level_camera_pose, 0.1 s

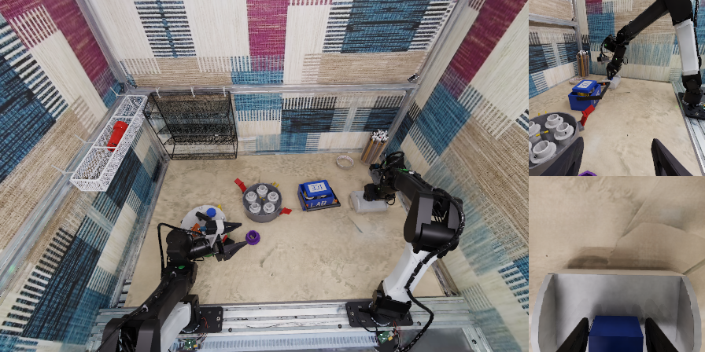R 448 827 554, -2 94 35, 100 0 6, 50. L -86 687 317, 94 0 33, 33 0 -94, 63. Camera 882, -1 78 63, 100 1 0
R612707389498594535600500506050 L479672329594500533533500406063

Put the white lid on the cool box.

R612707388498594534600500506026 L479672329594500533533500406064
